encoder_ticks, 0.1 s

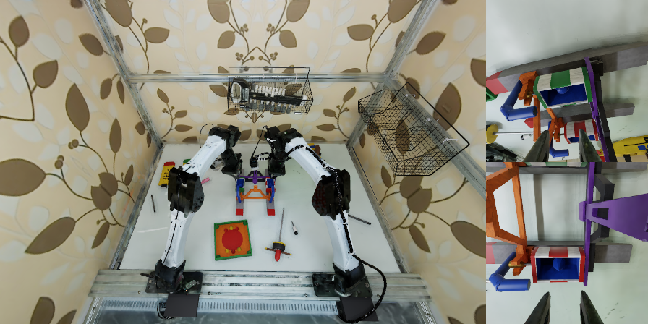R joints 27 132 130 -81 -7 -61, 413 -74 134, 5 16 -99, 100 -2 5, 25. L joints -23 132 129 -83 17 -100, 408 80 137, -5 -28 -96, 97 -23 1, 25. Camera -124 31 871, 64 3 -77, 2 -100 -2
2353,3555,3524,1131,1973,1350,25,1788,3552,3518,1099,2238,907,25

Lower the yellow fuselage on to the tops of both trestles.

2347,3554,3523,1108,1969,1344,25,1794,3567,3539,1079,2237,921,24
